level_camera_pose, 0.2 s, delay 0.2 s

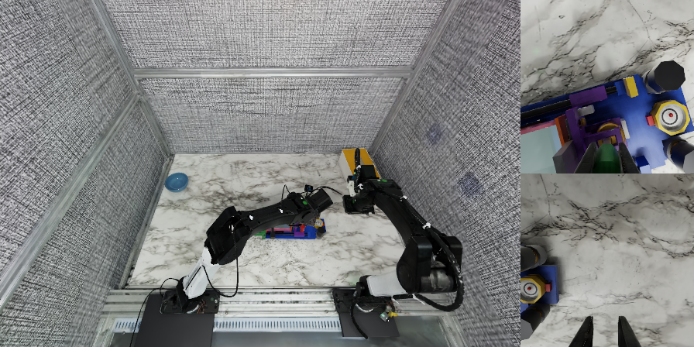R 354 763 441, 0 97 25, 100 0 0, 20. L 165 795 433, 15 88 45, 96 -1 -29, 17. Camera 897, -1 77 64, 100 1 0
R589691360500597525600500500020 L541699358515588545596499471017

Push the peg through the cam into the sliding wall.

R589691360500597525600500501021 L542703358515588546596499471010
